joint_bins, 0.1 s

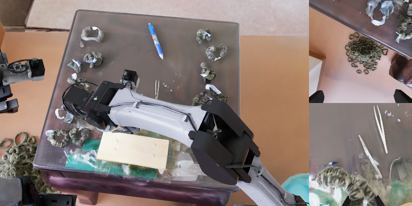R joints 67 133 114 -69 30 77, 250 77 66, 45 -18 -87, -21 -97 9, 26. L joints 14 80 71 -72 2 81, 253 372 158, 13 0 -99, -91 -39 -12, 92. Camera -88 -7 843, 44 3 -90, 5 -100 0

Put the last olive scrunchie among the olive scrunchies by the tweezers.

127 115 109 140 126 118 61 128 128 128 128 128 128 255
